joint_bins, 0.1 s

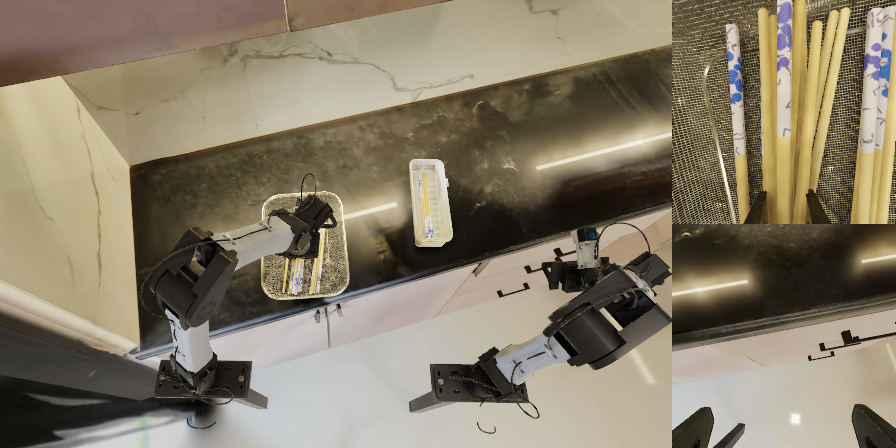R joints -57 98 52 -23 -37 -57, 270 -544 63, 65 9 -75, 12 -99 -1, 91. L joints -37 109 67 -35 -13 -33, 322 110 28, 30 5 -95, -4 -100 -6, 24. Camera -110 11 996, 46 1 -89, 1 -100 0

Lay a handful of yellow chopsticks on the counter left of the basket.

128 128 128 128 128 128 255 128 129 130 126 130 127 0
